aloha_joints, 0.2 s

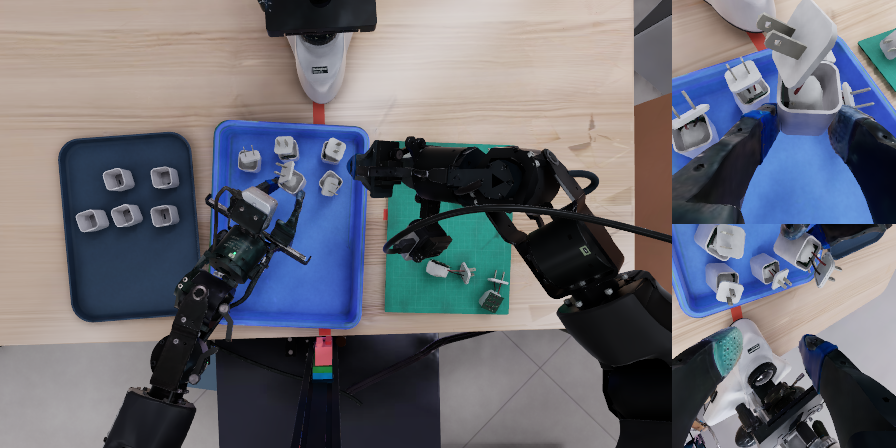R joints 55 41 -66 73 -71 15 53, 354 -63 188, 17 62 -77, -2 78 63, 41. L joints -3 -19 26 76 -18 -13 10, 337 43 98, 70 -52 -49, -55 -83 9, 31. Camera 298 -14 724, -3 -2 -100, -4 -100 2
[-0.057, -0.326, 0.462, 1.324, -0.322, -0.234, 0.182, 0.33, 0.964, 0.708, -1.159, 1.267, -1.244, 0.257, 0.922, 0.43]

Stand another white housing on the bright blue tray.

[-0.058, -0.282, 0.494, 1.201, -0.231, -0.171, 0.025, 0.00, 0.863, 0.737, -1.096, 1.341, -1.152, 0.484, 0.745, 0.44]
